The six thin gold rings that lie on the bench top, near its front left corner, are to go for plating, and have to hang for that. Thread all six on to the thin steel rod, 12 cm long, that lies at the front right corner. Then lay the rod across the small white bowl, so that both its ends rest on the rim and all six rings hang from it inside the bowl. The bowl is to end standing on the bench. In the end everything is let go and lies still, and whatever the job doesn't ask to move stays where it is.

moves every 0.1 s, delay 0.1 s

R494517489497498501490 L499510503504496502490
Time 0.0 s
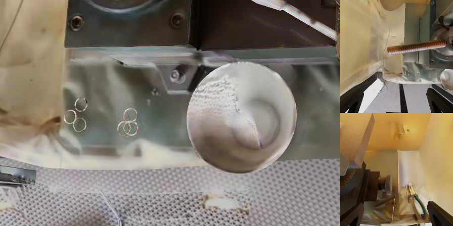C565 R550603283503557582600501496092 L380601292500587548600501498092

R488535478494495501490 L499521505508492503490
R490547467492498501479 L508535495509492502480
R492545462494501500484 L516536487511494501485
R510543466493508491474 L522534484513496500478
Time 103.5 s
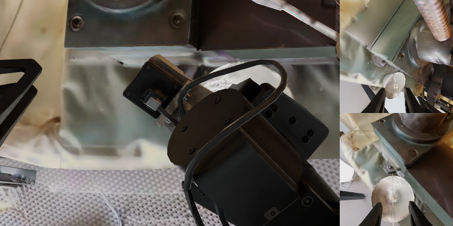C565 R450642279448566553567493574039 L408633287541573555560433544028

R500497500
R500499500
hold
hold
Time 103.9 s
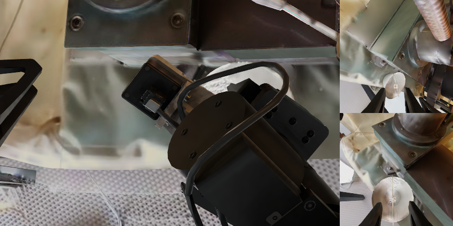C565 R450641279447566554567493574039 L408633287541573555560433544028

hold
hold
hold
hold
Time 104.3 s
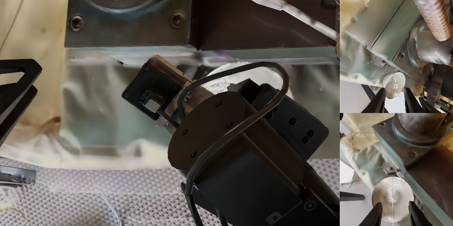C565 R450641279447566554567493574039 L408633287541573555560433544028

hold
hold
hold
hold
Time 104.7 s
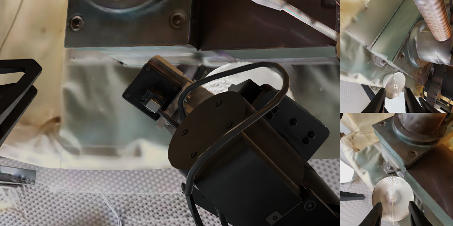C565 R450641278447566554567493574039 L408633287541573555560433544028

hold
hold
hold
hold
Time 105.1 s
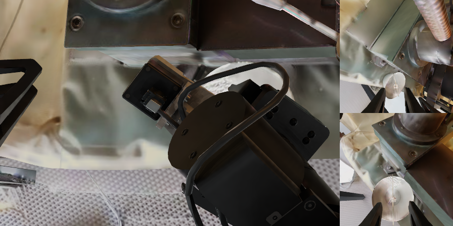C565 R450641278447566554567493574039 L408633287541573555560433544028

done
